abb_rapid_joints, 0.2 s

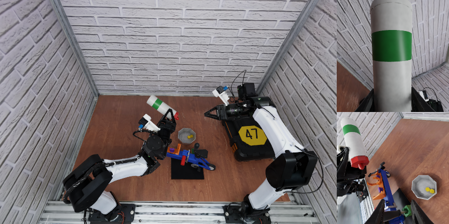R joints 6 97 95 -58 -55 -13, 371 -129 279, 20 84 -50, 63 -51 -59, 37. L joints -49 86 39 63 -38 -59, 350 62 300, 96 -17 21, -25 -31 92, 47. Camera -115 66 891, 63 -1 -78, 1 -100 2
T_ROB_R: MoveAbsJ [5.7,96.5,94.8,-58.4,-54.8,-12.7], vmax, fine, tool0;
T_ROB_R: g_MoveTo 36.8;
T_ROB_L: MoveAbsJ [-48.6,86.0,39.2,63.0,-37.7,-59.0], vmax, fine, tool0;
T_ROB_L: g_MoveTo 46.8;

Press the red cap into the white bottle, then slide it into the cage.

T_ROB_R: MoveAbsJ [-0.1,100.9,97.5,-66.2,-42.7,-15.8], vmax, fine, tool0;
T_ROB_R: g_MoveTo 41.1;
T_ROB_L: MoveAbsJ [-44.2,79.7,37.6,50.8,-24.6,-41.5], vmax, fine, tool0;
T_ROB_L: g_MoveTo 2.7;
